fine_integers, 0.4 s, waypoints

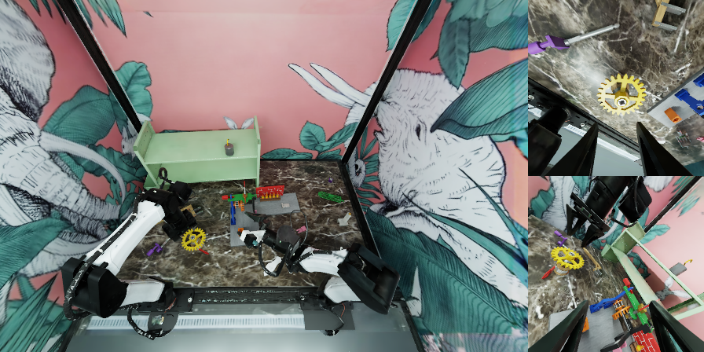R 227 13 191, 50 87 -3, 66 -36 66, 77. L 205 238 149, -2 -4 -100, 71 -70 1, 49. Camera -106 -46 891, 63 -2 -77, -1 -100 2
22654,1290,19142,-13324,-16278,-20135,7704,20542,23829,14949,28700,11977,-570,4851

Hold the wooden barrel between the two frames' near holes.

22658,1294,19112,-13330,-16283,-20126,7792,21024,23392,13858,29400,10965,275,4902
